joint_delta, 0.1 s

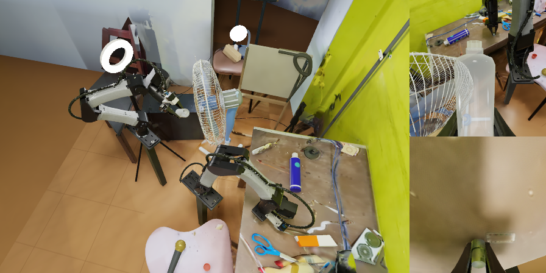R joints -69 102 60 -49 0 24, 105 -505 17, -1 1 -100, -100 5 1, 17. L joints -26 40 44 -44 46 44, 131 34 247, 17 -88 -45, -98 -9 -20, 37. Camera -278 -524 1127, 38 37 -85, 70 -71 0

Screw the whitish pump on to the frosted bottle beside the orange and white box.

R501497504495498496483 L500500500500500500463
